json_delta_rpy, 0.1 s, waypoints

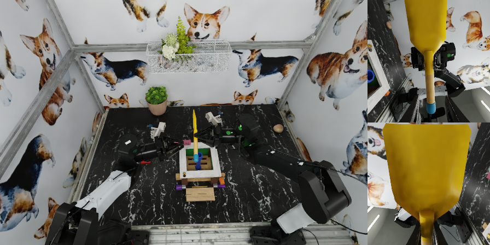R 299 4 297, 4 100 0, 16 -1 -99, 15. L 264 69 295, 20 -98 3, -20 -1 98, 35. Camera -130 61 891, 64 -1 -76, -3 -100 -1

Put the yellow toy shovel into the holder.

{"right": {"position": {"x": 2.2, "y": 1.1, "z": 3.6}, "rotation": {"roll": 1.2, "pitch": -1.7, "yaw": -0.2}, "grip": 0.00}, "left": {"position": {"x": -0.4, "y": 0.2, "z": -0.8}, "rotation": {"roll": 0.0, "pitch": 0.7, "yaw": 0.1}, "grip": 0.36}}
